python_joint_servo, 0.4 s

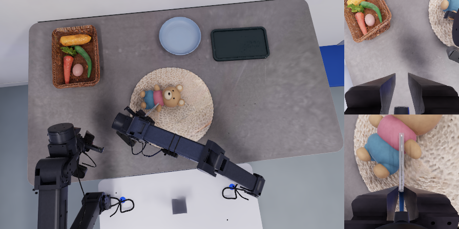R joints 59 141 125 -64 27 -71, 328 101 55, 44 -8 -89, -71 -63 -30, 8. L joints -5 62 66 -63 -5 -151, 265 303 226, 50 5 -86, -44 -85 -30, 18. Camera 134 16 1012, 20 -3 -98, -11 -99 1
right.servo_j([1.026, 2.465, 2.179, -1.113, 0.473, -1.242])
right.gripper.move(0.008)
left.servo_j([-0.094, 1.074, 1.158, -1.106, -0.093, -2.637])
left.gripper.move(0.018)

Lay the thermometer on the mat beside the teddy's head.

right.servo_j([0.923, 2.219, 2.013, -1.184, 0.315, -1.557])
right.gripper.move(0.000)
